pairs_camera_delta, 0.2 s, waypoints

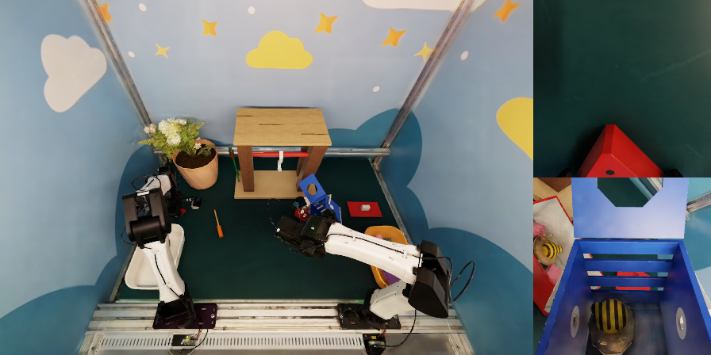R 197 140 753, 44 -25 86, 68 -53 -51, 74. L -407 156 985, -14 60 78, 16 79 -58, 55. Camera 884, 2 -64 -77

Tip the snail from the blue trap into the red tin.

R: position x=+28 y=-5 z=+4 rotation rx=-4.2 ry=+3.1 rz=-4.0 grip=-17 | L: grip=-18
